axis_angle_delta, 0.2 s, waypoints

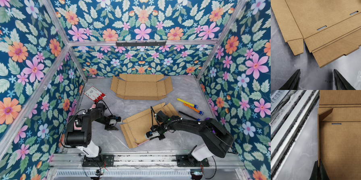R 131 -46 35, -30 60 -75, 90 44 0, 3. L 233 202 20, -4 -65 -76, -100 5 1, 59. Camera -107 50 910, 61 1 -79, 0 -100 -2

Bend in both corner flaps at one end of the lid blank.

right position: -0.3 -0.7 -0.8; rotation: -0.71 -0.47 0.52 2.1; gripper: 0.0
left position: -0.3 -0.8 0.2; rotation: -1.00 -0.01 0.00 4.1; gripper: 6.0
